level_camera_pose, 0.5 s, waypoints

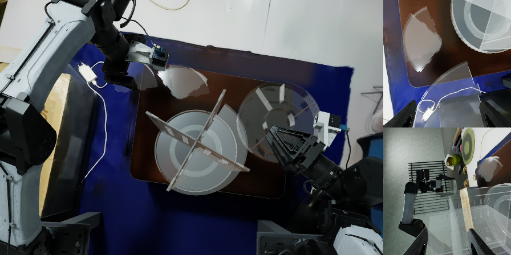R 174 595 84, -74 16 65, 9 99 -14, 52. L -135 679 254, 29 94 -20, -24 -13 -96, 80. Camera 835, 0 99 16, 100 0 0
R544649271426516565509599486052 L466670313529594480476487404080

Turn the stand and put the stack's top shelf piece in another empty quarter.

R544630269428521566511597480050 L454649297540589479468492405074
